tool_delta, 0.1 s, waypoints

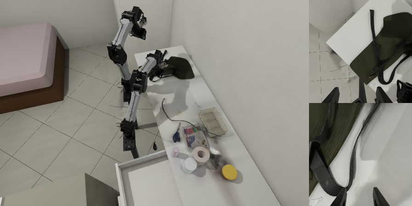R 39 981 935, 22 95 21, 67 1 -74, 39. L -99 734 1100, 24 87 43, 87 0 -49, 50. Camera 1061, 0 83 56, 100 0 0

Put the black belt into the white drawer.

R496489511498500501501 L500499500500500501499
